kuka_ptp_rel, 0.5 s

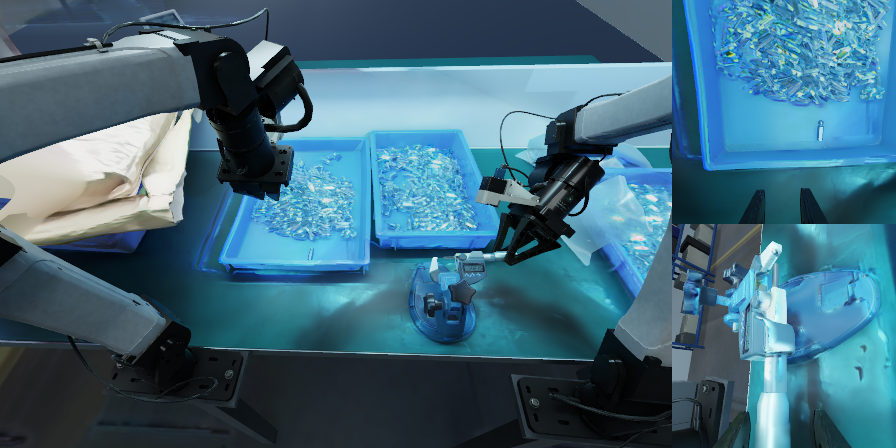R joints -1 118 73 -90 -36 -97, 214 -215 84, -56 59 -57, 75 9 -65, 39. L joints -30 80 70 -68 -8 -30, 250 189 172, 25 1 -97, 0 -100 -1, 23. Camera -121 28 542, 64 9 -76, 9 -99 -4

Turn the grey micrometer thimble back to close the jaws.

R: PTP_REL {A1 -3.07, A2 -32.81, A3 -26.97, A4 31.11, A5 -5.17, A6 -6.62}
R: GRIP(40.2)
L: PTP_REL {A1 0.00, A2 0.00, A3 0.00, A4 0.13, A5 0.00, A6 0.00}
L: GRIP(23.9)
